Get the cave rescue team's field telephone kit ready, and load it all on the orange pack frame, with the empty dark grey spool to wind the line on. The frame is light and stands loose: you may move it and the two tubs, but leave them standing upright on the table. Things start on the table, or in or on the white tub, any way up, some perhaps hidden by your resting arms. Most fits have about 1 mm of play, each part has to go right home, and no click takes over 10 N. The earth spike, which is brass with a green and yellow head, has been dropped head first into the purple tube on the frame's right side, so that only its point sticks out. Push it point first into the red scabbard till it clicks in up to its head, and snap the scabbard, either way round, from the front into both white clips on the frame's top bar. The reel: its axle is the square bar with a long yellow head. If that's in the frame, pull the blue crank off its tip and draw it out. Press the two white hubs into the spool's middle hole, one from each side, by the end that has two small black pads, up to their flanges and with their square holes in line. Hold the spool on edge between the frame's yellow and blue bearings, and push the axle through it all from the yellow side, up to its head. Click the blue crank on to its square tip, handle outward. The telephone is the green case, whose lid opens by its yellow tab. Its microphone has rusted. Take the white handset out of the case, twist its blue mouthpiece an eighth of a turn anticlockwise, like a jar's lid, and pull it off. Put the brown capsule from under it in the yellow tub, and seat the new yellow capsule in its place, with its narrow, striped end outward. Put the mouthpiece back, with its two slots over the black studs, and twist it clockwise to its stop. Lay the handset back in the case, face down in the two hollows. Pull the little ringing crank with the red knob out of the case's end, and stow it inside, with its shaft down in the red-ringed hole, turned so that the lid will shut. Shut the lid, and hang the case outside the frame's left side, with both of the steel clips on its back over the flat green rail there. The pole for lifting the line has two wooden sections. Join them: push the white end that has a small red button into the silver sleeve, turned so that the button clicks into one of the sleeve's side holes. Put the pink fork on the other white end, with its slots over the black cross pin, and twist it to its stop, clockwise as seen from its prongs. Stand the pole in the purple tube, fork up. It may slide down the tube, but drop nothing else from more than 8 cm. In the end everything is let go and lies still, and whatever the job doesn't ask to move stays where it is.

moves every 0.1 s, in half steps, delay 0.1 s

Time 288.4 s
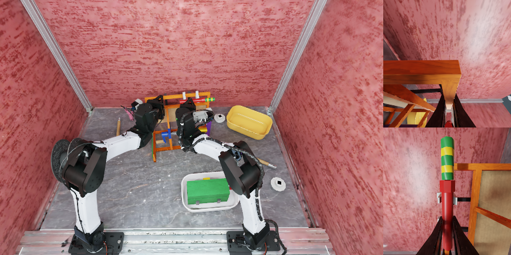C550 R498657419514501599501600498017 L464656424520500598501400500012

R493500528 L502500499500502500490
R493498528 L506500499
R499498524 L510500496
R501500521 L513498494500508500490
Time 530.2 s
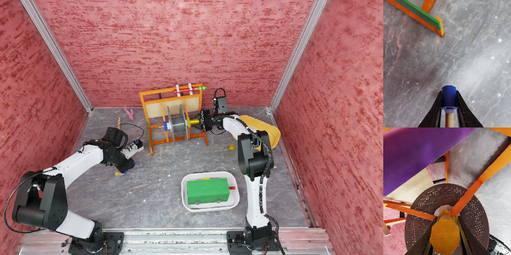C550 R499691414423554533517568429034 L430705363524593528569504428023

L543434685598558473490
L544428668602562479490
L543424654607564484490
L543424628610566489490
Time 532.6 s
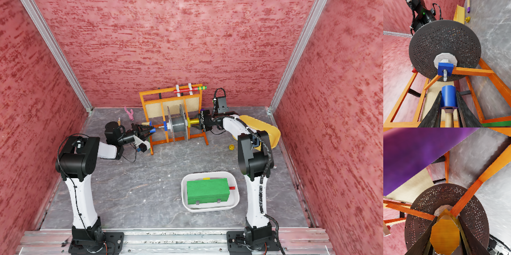C550 R499691414423554533517568429034 L453690402590506544501599485024

L494508506
L494508506
L494508506
L494508506
L498502508504494500490
L502496508504492500490
L507488507507490500490
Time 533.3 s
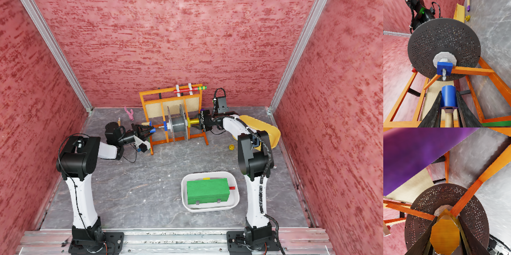C550 R499691414423554533517568429034 L453691403589506545501599486024

L507484507507488500490
L508484502507490500490
L506486499507494500490
L500486496504496500490
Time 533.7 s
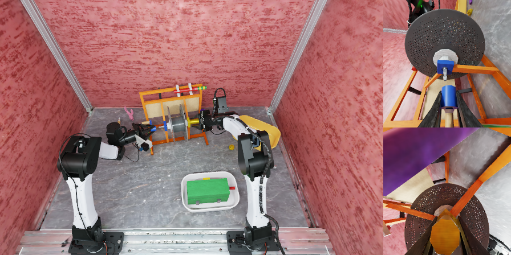C550 R499691414423554533517568429034 L453690404587505549501599487024

L499488494
L500488493
L500488493
L500488493
L500488493
L499488491
L499488491
L500486493
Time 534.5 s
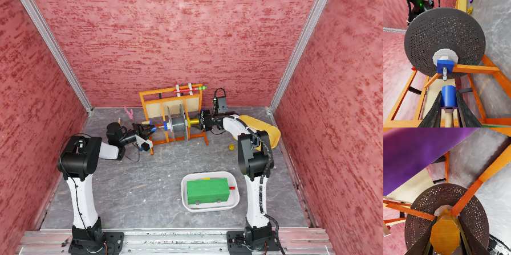C550 R499691414423554533517568429034 L453691404586505550501599488024

L501484494
L501484494
L500478493507500500490
L501470490509500499490
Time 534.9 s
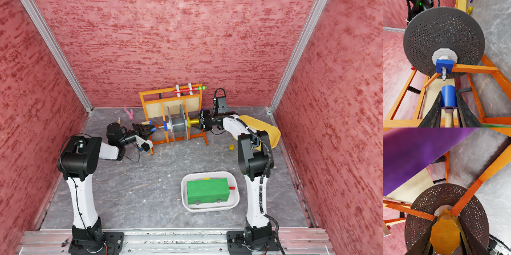C550 R499691414423554533517568429034 L453691404586506551501599487024

L501472490509500499490
L501472490509500499490
L501480494507500500490
L501488497504500500490
L501490497
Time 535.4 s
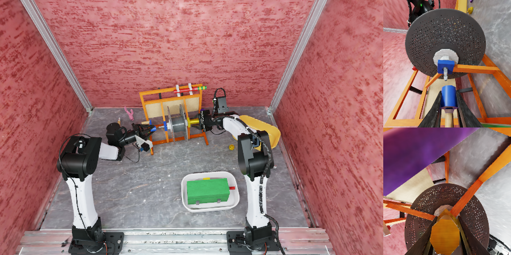C550 R499691414423554533517568429034 L453690404586505551501599489024

L501490497
L501490497
L501490497
L501490497
L501492497
L501492497
L501494497
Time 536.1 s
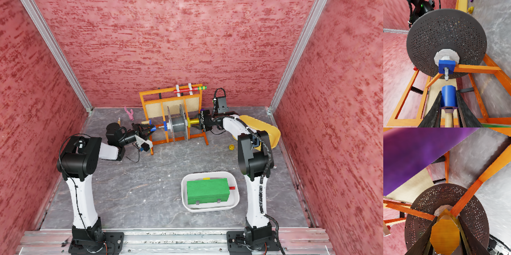C550 R499691414423554533517568429034 L453689404586504551501599490024

L501494497
L501496497
L501496497
L501496497
L501496497
L501496497
L501496497
L502494499
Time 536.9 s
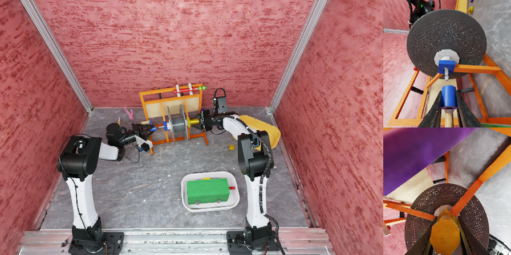C550 R499691414423554533517568429034 L453690404586504551501599490024

L502494499
L502496499
L502496499
L502496499
L506494499
L513494499
L516494500
L512494500
L504496502
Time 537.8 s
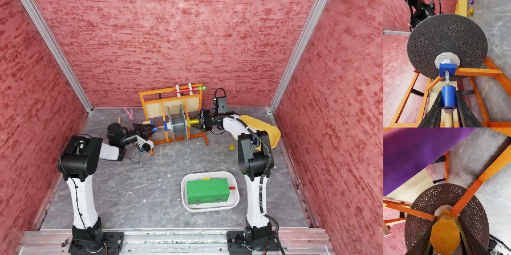C550 R499691414423554533517568429034 L455689403587504550501600490024

L499496503
L499496503
L499496503
L499496503
L499496503
L499496503
L499496503
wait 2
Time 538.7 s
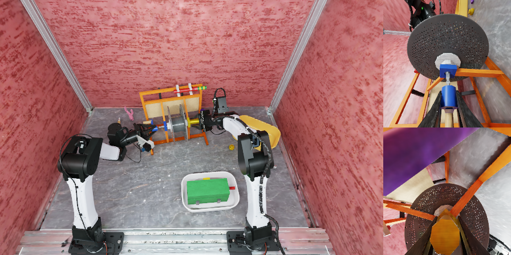C550 R499691414423554533517568429034 L455689403586504550501600491024

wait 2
L505498504
R500498500 L510498505
L516498507
L519496507
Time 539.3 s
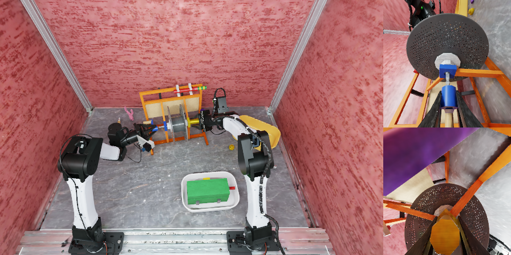C550 R499691414423554533517568429034 L456689404586504550501600490024

R500498500500500500477 L517498508
R500498500500500500477 L516500507
R501502497497500499487 L517502508
R501502497497500499487 L521502508
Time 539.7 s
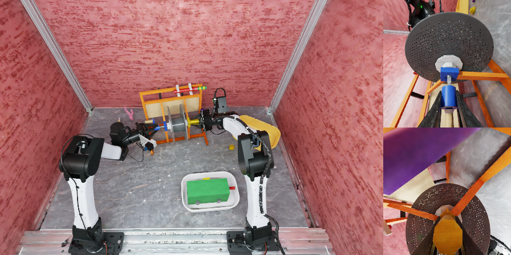C550 R499690414423553534516569429025 L458688404586504551501600490024

R501502497497500499487 L524502509
L526500508
L528500507
L529500508
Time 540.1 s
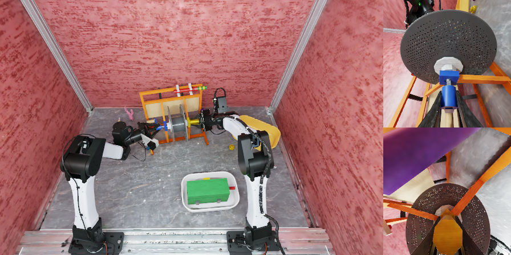C550 R499690414423553534516569429025 L460688405585505552501599489024

R494500494498498501490 L529500506
R488500491 L533498503503506501490
R485498491498494501490 L536500501504506500490
R488498491 L533500501504508500490
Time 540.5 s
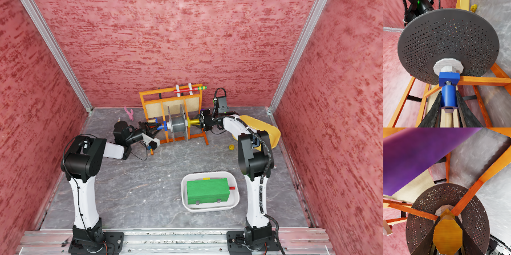C550 R499690414423553534516568429025 L461688406585506553500599488024

R480498486499492503490 L534498498504508500490
R473496483499490503490 L536498494504510500490
R471496483500490504490 L538498493506510499490
R472496482500490504490 L536500494506510499490
R472496482500490504490 L536498494506510499490
